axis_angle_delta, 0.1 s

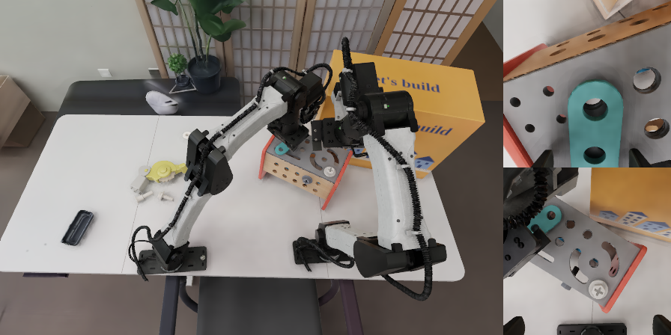R 198 -223 300, 42 -1 -91, -1 -100 1, 94. L 289 -131 171, 11 -11 -99, -78 -62 -2, 55. Camera -197 3 862, 51 -3 -86, -6 -100 -1

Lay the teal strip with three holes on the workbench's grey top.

right position: 0.0 0.0 0.0
left position: 0.4 -0.8 0.4; rotation: -0.91 -0.42 0.00 2.3; gripper: 5.6
